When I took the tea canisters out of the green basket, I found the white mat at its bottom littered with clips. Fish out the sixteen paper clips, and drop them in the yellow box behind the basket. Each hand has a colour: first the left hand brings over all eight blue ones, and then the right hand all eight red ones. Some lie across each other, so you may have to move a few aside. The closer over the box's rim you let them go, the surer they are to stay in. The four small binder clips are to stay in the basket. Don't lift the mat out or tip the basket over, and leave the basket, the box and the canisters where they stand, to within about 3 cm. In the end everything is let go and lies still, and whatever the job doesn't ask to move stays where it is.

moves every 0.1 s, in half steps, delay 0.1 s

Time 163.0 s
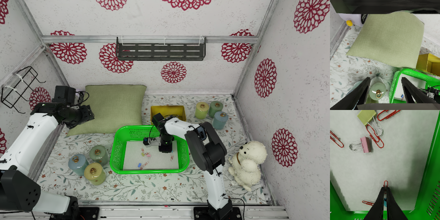C549 R498713360491600500503500600006 L406660375502584555591476533070

R509538490491500493495
R509538490491500493495
R509538490491500493495
R509538490491500493495
R509538490491500493495
R504512499497500499495
R498484505505500502495
R498462505
R498442505
R497402516
R496368529
R503352554508516505495
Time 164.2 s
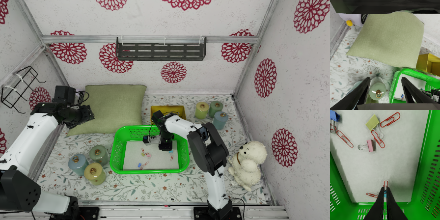C549 R496703362490600501503499600006 L406660375502584555591476533070

R516352565508532505495
R536378585507562508495
R542406600507586512495
R545446609506602515495
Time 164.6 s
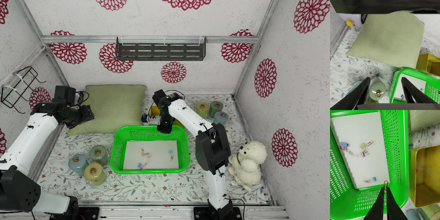C549 R497678376483597515524490596006 L406660375502584555591476533070

R545474615505608519495
R543502627509610524495
R542514642516612530495
R535536645518602530495
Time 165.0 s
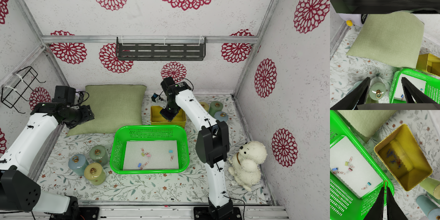C549 R504675391483595525569494572006 L406660375502584555591476533070

R529552645519592527495
R516550618517570522495
R511540592514552516495
R506514566514532510515
